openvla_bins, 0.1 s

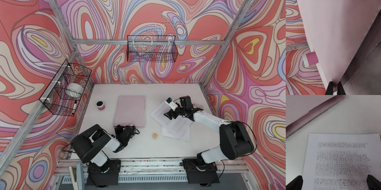R 195 122 892, -53 8 84, 67 -57 48, 88. L -186 243 891, -34 -34 88, 11 91 40, 6. Camera 873, 1 -63 -78

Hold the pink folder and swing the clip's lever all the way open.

128 128 128 128 128 128 233 128 128 128 127 128 128 0
